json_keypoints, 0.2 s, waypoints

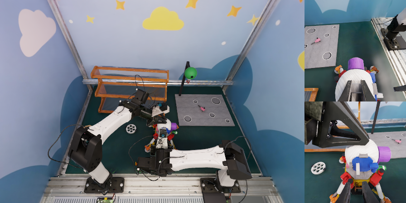R 184 10 197, 93 -8 -37, -8 -100 0, 18. L 267 -7 233, -7 -87 -49, -100 8 0, 16. Camera -138 74 882, 64 -2 -77, 0 -100 2
{"right": {"points": [72.5, 19.4, 241.5, 185.3, 29.1, 197.5, 182.2, -8.6, 197.4]}, "left": {"points": [276.0, 97.0, 291.8, 249.4, -5.5, 232.7, 285.2, -8.5, 232.6]}}

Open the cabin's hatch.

{"right": {"points": [72.8, 18.9, 240.3, 185.7, 27.0, 196.3, 182.6, -10.5, 197.5]}, "left": {"points": [276.0, 97.0, 291.8, 251.5, -5.7, 232.7, 283.1, -8.3, 232.6]}}
